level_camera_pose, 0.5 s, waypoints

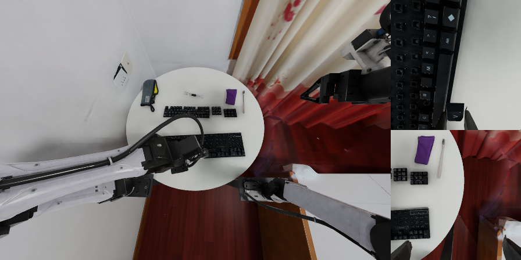R 355 257 209, 0 89 46, 100 1 -1, 92. L -60 510 67, 15 99 8, 20 5 -98, 16. Camera 573, -1 92 38, 100 1 0
R589564302500589546600501499092 L485627267515599508520505402016

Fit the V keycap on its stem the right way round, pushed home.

L480634261506600502541500409009
